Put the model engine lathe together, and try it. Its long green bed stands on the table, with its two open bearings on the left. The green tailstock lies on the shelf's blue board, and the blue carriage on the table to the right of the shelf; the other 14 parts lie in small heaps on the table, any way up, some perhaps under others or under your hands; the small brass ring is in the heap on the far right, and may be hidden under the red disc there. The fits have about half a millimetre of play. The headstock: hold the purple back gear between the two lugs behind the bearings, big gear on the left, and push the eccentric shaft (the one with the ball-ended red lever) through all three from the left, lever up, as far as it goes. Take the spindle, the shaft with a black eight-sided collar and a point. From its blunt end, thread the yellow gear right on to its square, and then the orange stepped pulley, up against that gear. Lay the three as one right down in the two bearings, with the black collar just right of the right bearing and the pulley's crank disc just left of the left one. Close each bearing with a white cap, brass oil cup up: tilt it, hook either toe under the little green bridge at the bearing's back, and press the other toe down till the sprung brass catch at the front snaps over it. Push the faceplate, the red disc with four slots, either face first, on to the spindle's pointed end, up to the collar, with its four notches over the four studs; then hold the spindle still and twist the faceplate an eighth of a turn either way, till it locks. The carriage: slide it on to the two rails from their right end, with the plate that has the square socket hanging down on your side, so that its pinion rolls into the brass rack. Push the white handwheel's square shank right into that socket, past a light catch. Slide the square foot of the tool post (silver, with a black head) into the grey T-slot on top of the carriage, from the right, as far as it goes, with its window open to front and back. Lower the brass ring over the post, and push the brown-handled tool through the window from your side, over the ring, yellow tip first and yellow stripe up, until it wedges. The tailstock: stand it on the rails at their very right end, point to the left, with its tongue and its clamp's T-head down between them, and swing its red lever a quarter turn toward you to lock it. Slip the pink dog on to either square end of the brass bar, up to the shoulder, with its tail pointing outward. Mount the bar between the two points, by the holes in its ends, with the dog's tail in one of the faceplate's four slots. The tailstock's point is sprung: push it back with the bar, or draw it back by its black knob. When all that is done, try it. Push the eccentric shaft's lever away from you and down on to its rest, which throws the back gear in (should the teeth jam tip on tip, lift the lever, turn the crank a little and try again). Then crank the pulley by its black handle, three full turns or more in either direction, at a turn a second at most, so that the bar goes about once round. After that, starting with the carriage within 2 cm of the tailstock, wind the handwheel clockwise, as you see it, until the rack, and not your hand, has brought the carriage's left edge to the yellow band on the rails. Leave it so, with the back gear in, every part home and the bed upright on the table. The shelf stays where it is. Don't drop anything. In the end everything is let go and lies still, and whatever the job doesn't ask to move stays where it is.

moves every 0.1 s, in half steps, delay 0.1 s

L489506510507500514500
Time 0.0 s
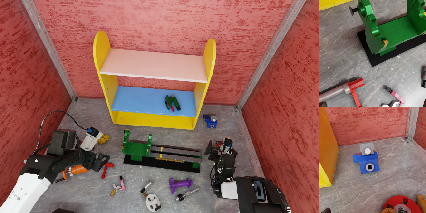C549 R583690358524522595597504475093 L443669332545575549584483448094

L478510519515500529500
L482524517520506539500
L490532515525512547500
L496536514527516551500
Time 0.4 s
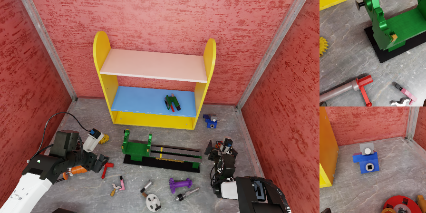C549 R583690358524522595597504475093 L441674332535579550584497446094

L495530518530516550500
L493524522532516549500
L494522525532516549500
L498520522532516549460
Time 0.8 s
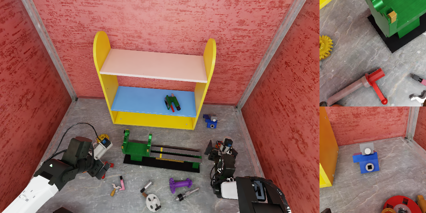C549 R583690358524522595597504475093 L442682331521582553574522437094

L498520522532516549460
L499522523534514548460
L499524523532514549479
L502522523534514548489
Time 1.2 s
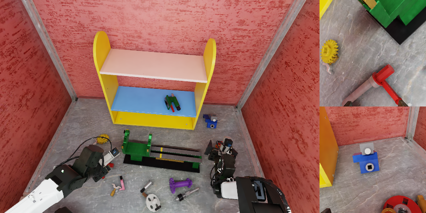C549 R583690358524522595597504475093 L443689330508580560558545432035

L502520523532514547500
L504518524533514545500
L505518522533514545500
L508520522534514543500
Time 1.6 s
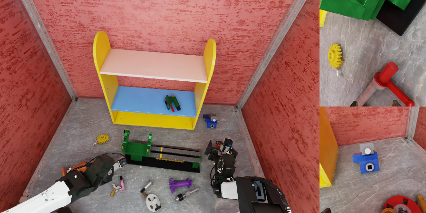C549 R583690358524522595597504475093 L445696330497574567536563432034

L509518520534512543500
L510516521535512542500
L513514520535512542500
L506512516529510533500
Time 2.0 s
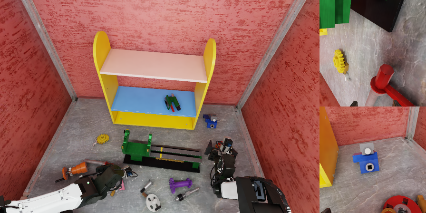C549 R583690358524522595597504475093 L446703330490567574515574435034

L502506511521506523500
L499500509515502514500
L500498504511502509500
L499504502508502510500
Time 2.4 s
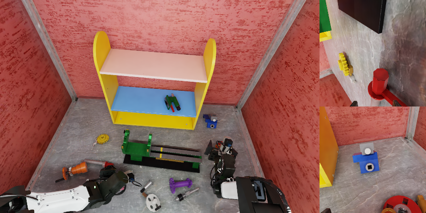C549 R583690358524522595597504475093 L447707330486560578501579439034

L496506500505502510500
L497508498504500512500
L497508498505500510500
L497506498503500509500
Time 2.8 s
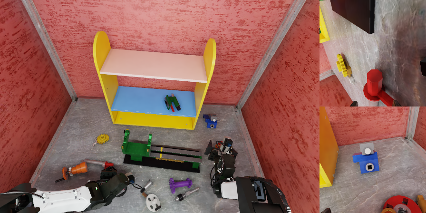C549 R583690358524522595597504475093 L447710329485561578496578438034

L496500502506498506500
L495494504508498503500
L497494505506498502500
L497492505506498502500
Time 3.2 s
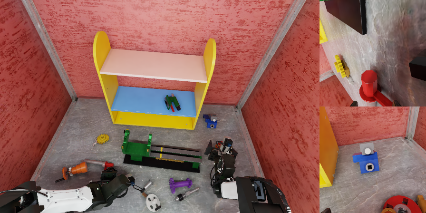C549 R583690358524522595597504475093 L446711328484561578494578438034

L497492505506498502500
L498492503506498502500
L498494503
hold
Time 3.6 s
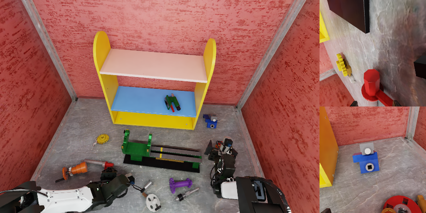C549 R583690358524522595597504475093 L446710329483559579494580440034

hold
hold
hold
hold
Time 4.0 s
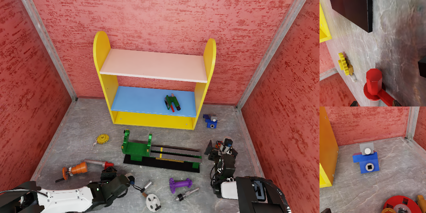C549 R583690358524522595597504475093 L446709329483558580494580440034

L512496508502504497500
L524490518505508492500
L533486526509510487500
L540484530511512483500
L519504526504506491500
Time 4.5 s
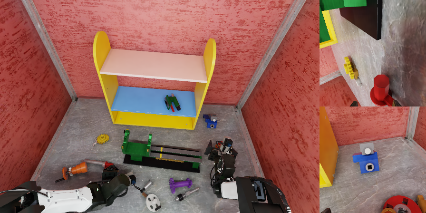C549 R583690358524522595597504475093 L449707332488555583495583444034

L497520519498500496500
L491522513
L487524509493498500500
L490520508493498500500
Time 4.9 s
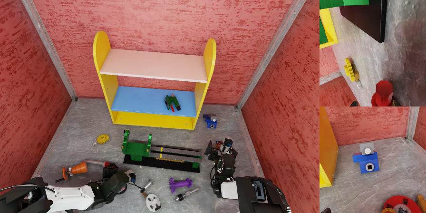C549 R583690358524522595597504475093 L447710334485555583495583444034

L487524509493498500500
L490522505493498500500
L495520508
L501516513496502495500
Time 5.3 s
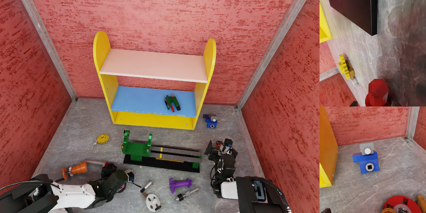C549 R583690358524522595597504475093 L444712335481556581494581442034

L504516517496502495500
L506514516497504493500
L510510514497504493500
L511508512498504492500
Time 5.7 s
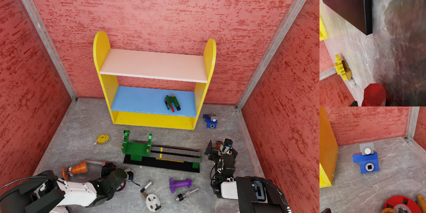C549 R583690358524522595597504475093 L443714336480556580494581442034

L511506509497504493500
L510506506497504493500
L509506504499504494500
L509506504499504494500
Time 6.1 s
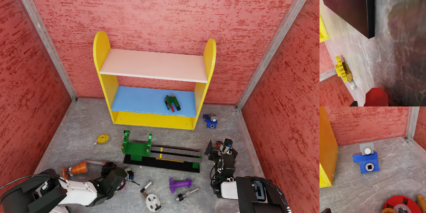C549 R583690358524522595597504475093 L443714337481556581494581442034

L508506503496502495500
L508504503496502495500
L508504503
L507502504
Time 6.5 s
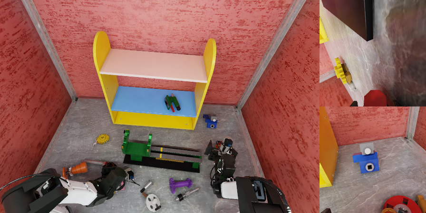C549 R583690358524522595597504475093 L443715337482557581494581442034

L505500503
L506502502
L506502502
L504500500
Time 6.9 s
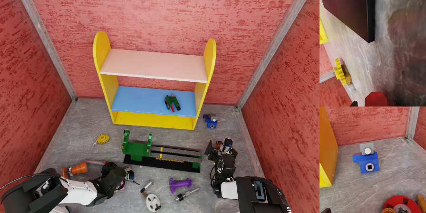C549 R583690358524522595597504475093 L444715338483557580495581441034

hold
hold
hold
L498502499500500500466
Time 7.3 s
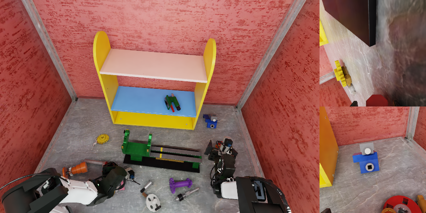C549 R583690358524522595597504475093 L445715338484557580495581441034

L498502499500500500466
L498500499502500501482
L498500499502500501482
L498500499502498501482
hold
L496498500
L494498501
L496498500
L496498500
L497498501
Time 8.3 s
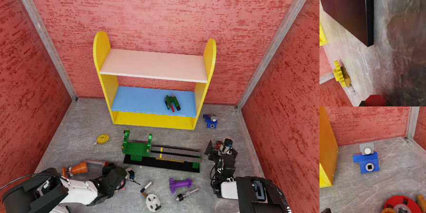C549 R583690358524522595597504475093 L444715338483558580495580441019

hold
hold
hold
hold
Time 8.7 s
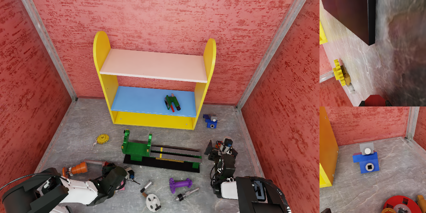C549 R583690358524522595597504475093 L444715338483557580496581441019

R493530493485494497500 L486510489492502509490
R484560488470490495500 L473522476484502518490
R484560488470490495500 L472522473483502520490
R482536495472482489500 L478500474485502516490
R478508505473476483500 L484478478485502512490
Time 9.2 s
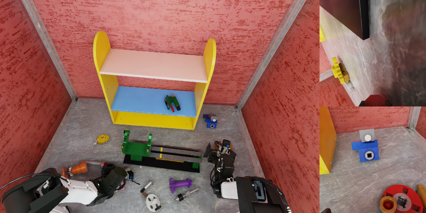C549 R582697356521533592598499478093 L442716337480558579493579439019

R474472522478470474500 L503448495496502500490
R473436542484466469500 L529420518510502485490
R471440548484462466500 L532436521511504483490
R467460543476462463500 L523462512506504490490
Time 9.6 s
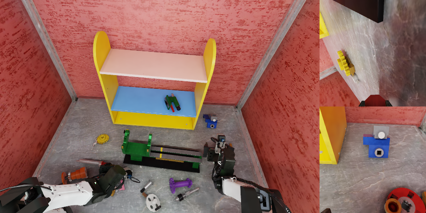C549 R578691361512538592599485493093 L443707337481558579495580440019

R464484534471460464500 L512486503
R460492529471460464500 L511490502
R457496522469458466500 L514488504500504496490
R449504517468454468500 L516488505503504495490
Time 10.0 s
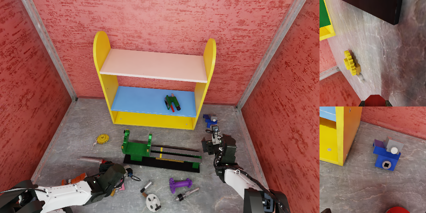C549 R575687367505547588594468512093 L442707337480558579494580440019

R440512504468452472500 L515486507503504495490
R437514495468450475500 L515486507503504495490
R433514483467448477460 L510488506503502495490
R431510477468448479460 L507492504
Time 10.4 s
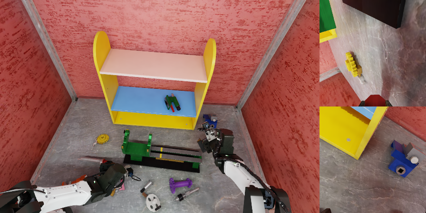C549 R567688367493559580584460537075 L444706337483558580495580441019

R428508468469446482471
R429510459469446485491
R429510447468444487495
R431508441467444488500
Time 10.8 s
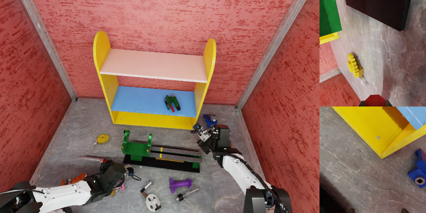C549 R558689363481570569568459561046 L444706337483558580495580441019

R433506433466444490500
R435504427468444491500
R440506416464446493500
R443506407461446494500
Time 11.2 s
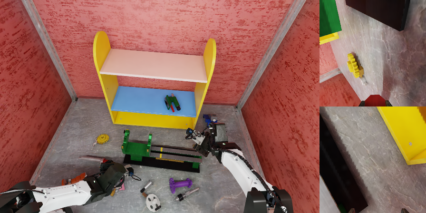C549 R550689355471580552548465580046 L444705337483558580495580441019

R452502398459446497500
R457500389456448498500
R468498380454450501500
R472494373451452502500
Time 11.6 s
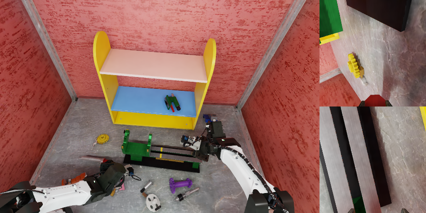C549 R545689343464588531527477594046 L444705338483558580495581441019

R479492396459464505500
R485486398459464505500
R490482396458464506500
R491482414465472506500
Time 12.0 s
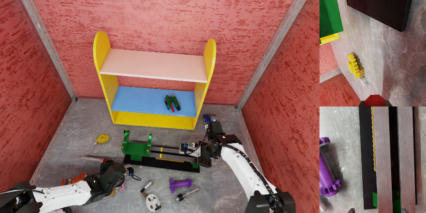C549 R544688332462592512510492599046 L444705338483558580495581441019

R494486417464470508500
R494490420462466507500
R497502431460460507500
R500510441460458507500
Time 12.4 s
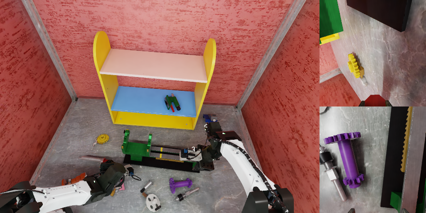C549 R544688325462592495495503600046 L444705338483558580495581441019

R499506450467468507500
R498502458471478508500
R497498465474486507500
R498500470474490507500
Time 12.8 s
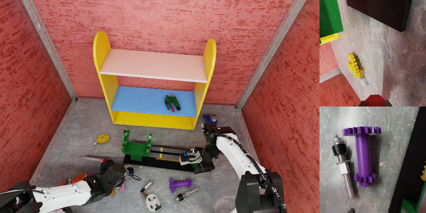C549 R545692323463591482481512598046 L444705338483558580495581441020

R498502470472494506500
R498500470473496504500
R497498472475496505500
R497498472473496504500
